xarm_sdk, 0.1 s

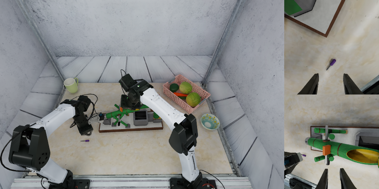R 354 20 212, 26 34 -90, 8 -94 -33, 20. L 271 250 89, -2 -3 -100, -86 -50 3, 43. Camera -127 -64 881, 65 0 -76, -1 -100 0
right.set_servo_cartesian([353.8, 19.6, 212.4, -159.6, -16.0, -0.8])
right.set_gripper_position(183)
left.set_servo_cartesian([270.5, 250.1, 88.9, 178.1, -0.6, -59.9])
left.set_gripper_position(397)

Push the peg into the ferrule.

right.set_servo_cartesian([353.6, 19.8, 212.6, -159.6, -16.1, -0.8])
left.set_servo_cartesian([257.3, 257.9, 84.9, 179.8, 4.2, -73.3])
left.set_gripper_position(391)
